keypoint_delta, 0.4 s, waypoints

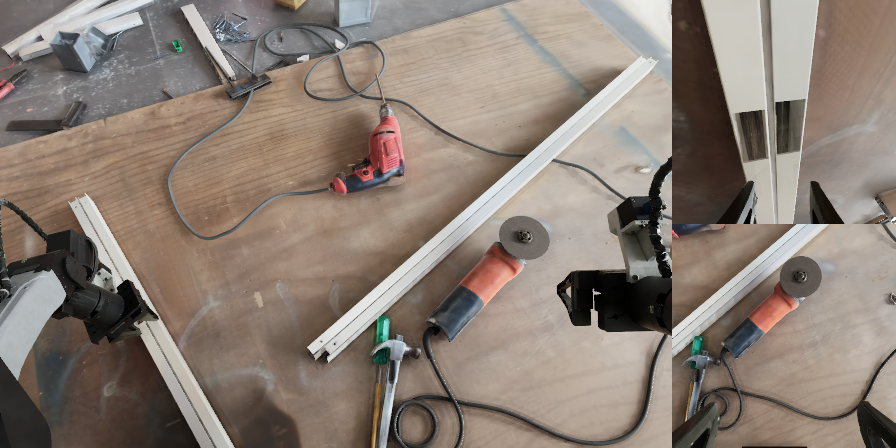R 330 537 202, -2 88 48, 100 1 2, 93. L -372 800 241, 28 96 3, 77 -24 60, 38. Camera 865, -2 87 49, 100 2 0

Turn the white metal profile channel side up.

L501511503500499511492502507
